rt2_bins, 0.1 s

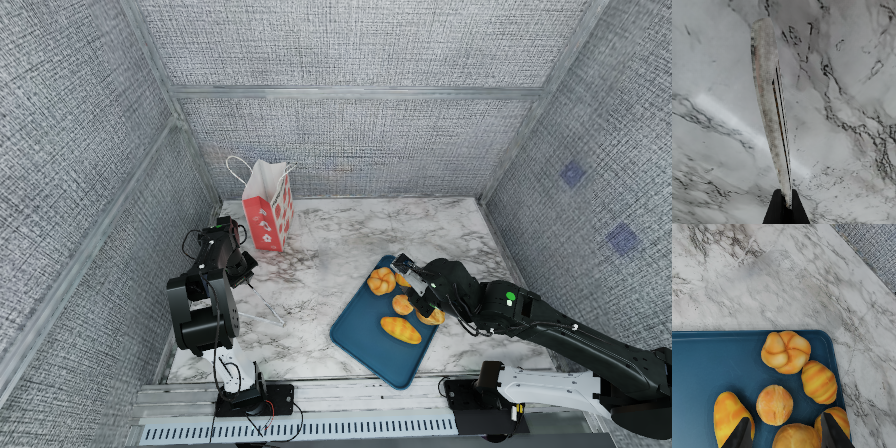R 211 -92 253, 64 34 -69, 68 -67 31, 39. L 316 370 83, 3 -3 -100, 70 -72 5, 5. Camera -116 104 881, 64 -2 -77, -3 -100 1

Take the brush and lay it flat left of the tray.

0 128 128 128 128 128 128 148 128 128 122 128 128 128 255
